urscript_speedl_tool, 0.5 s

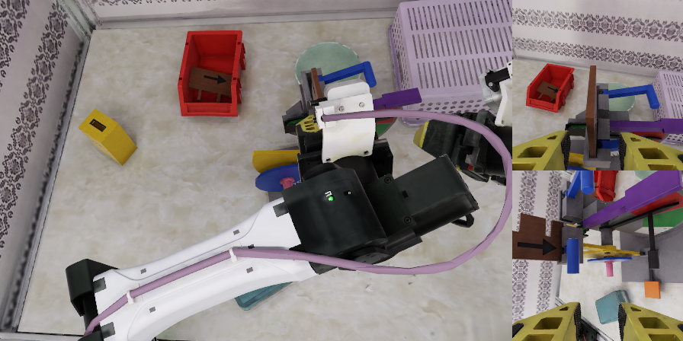R 150 563 279, -72 54 45, 62 78 6, 25. L 25 510 289, -15 35 93, 99 0 16, 32. Camera 853, -12 91 41, 99 13 0

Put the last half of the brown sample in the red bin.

speedl(in_tool([0.000, 0.001, 0.001, -0.01, -0.01, 0.00]), a=5) # right
rq_move(183) # right
speedl(in_tool([0.000, 0.000, 0.000, 0.00, 0.00, 0.00]), a=5) # left
rq_move(167) # left
